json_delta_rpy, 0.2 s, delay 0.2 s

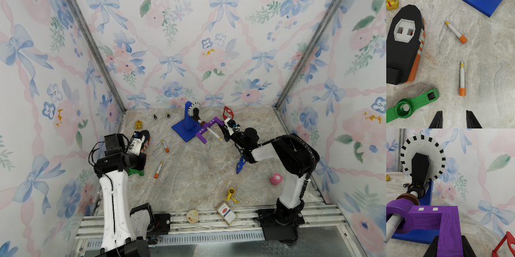R 448 -78 169, 80 60 0, 58 -77 27, 20. L 228 324 213, 54 -14 -83, -24 -97 1, 24. Camera -123 113 859, 62 -3 -78, -5 -100 1

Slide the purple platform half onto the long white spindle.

{"right": {"position": {"x": 3.5, "y": 3.0, "z": -0.1}, "grip": 0.00}}
